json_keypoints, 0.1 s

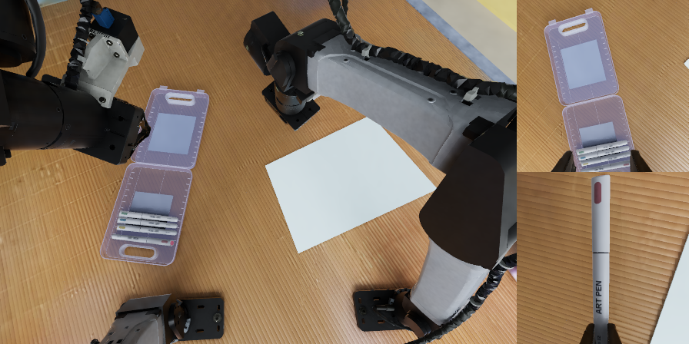R 409 -22 86, 32 -12 -94, -77 -62 -18, 11. L 276 231 261, 46 -8 -88, -36 -93 -11, 40. Camera 87 67 560, 36 -3 -93, -4 -100 1
{"right": {"points": [371.1, -8.4, 198.6, 420.7, -13.1, 88.3, 397.2, -31.9, 82.8]}, "left": {"points": [219.9, 240.7, 367.2, 264.7, 203.6, 258.1, 286.4, 258.9, 264.5]}}

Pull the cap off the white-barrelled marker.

{"right": {"points": [342.6, -46.1, 220.7, 378.4, -20.9, 108.3, 366.2, -42.7, 102.4]}, "left": {"points": [219.9, 215.6, 346.9, 267.3, 176.6, 239.5, 305.1, 219.2, 257.3]}}
